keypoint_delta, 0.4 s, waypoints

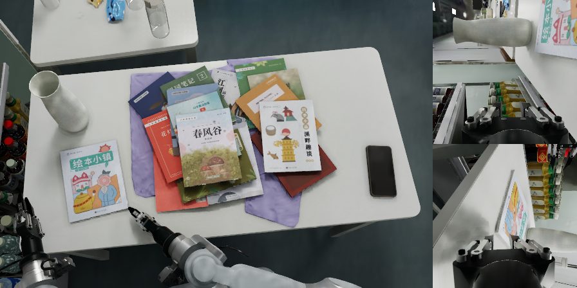R -241 1107 195, -72 42 56, -33 -91 26, 27. L -522 1024 214, -39 18 90, 8 98 -16, 30. Camera 1133, 0 94 34, 100 0 0

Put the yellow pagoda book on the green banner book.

R642431527524526496515524508 L500500500499495501500504499
